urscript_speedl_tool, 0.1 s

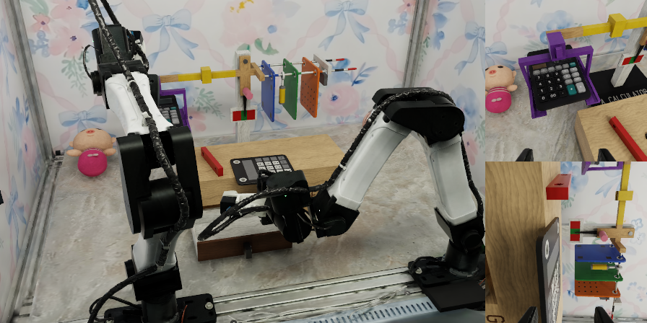R 44 552 899, -29 6 95, 0 -100 6, 40. L -209 373 956, 4 44 90, 100 0 -4, 43. Camera 701, 0 49 87, 100 0 0

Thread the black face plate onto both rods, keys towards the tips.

speedl(in_tool([-0.011, -0.031, 0.062, 0.00, -0.02, -0.07]), a=5) # right
rq_move(144) # right
speedl(in_tool([0.000, 0.000, 0.000, 0.00, 0.00, 0.00]), a=5) # left
rq_move(133) # left
